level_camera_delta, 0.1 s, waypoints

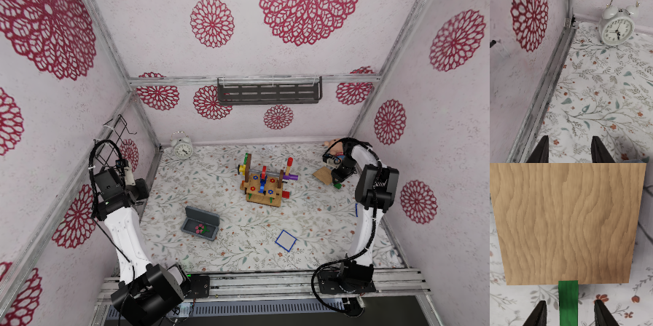R 458 847 591, -1 100 3, 82 -1 57, 36. L -407 629 421, -22 64 73, 96 0 29, 34. Camera 891, -1 77 64, 100 1 0

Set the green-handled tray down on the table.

R497516501498500500499 L501500500499500500501
